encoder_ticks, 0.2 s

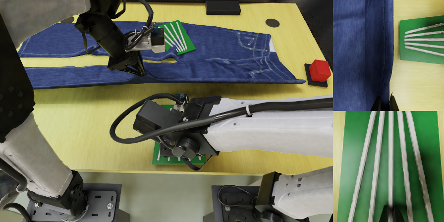R joints 65 81 43 -42 19 62, 154 -26 46, 35 2 -94, 2 -100 -1, 6. L joints -12 102 83 -66 28 75, 325 81 141, 0 -47 -88, -100 -3 1, 10. Camera -55 3 558, 52 1 -86, 2 -100 0
2784,2973,2532,1576,2260,2754,6,1914,3204,2998,1296,2368,2902,10

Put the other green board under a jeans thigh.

2781,3013,2522,1619,2308,2765,0,1914,3204,2998,1296,2368,2902,0
